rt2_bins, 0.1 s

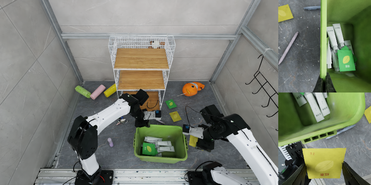R 136 -235 187, 9 17 -98, 94 -35 2, 62. L 239 13 157, -12 -49 -86, -99 6 11, 3. Camera -129 59 883, 65 1 -76, 1 -100 0

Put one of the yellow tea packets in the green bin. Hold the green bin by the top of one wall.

0 128 137 131 130 127 132 193 128 128 128 128 128 128 255
